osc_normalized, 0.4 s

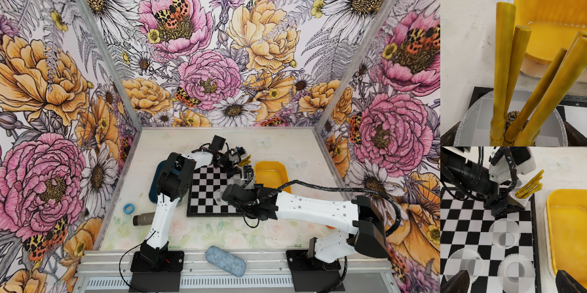R 237 -37 183, 77 2 -64, 3 -100 0, 83. L 431 -47 54, 8 -81 -58, -100 -10 0, 84. Camera -126 68 879, 64 -1 -77, -1 -100 1

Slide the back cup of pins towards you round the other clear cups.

[0.000, 0.000, 0.000, 0.000, 0.000, 0.000, -0.82, 0.001, 0.004, -0.003, -0.009, 0.002, -0.005, -0.70]
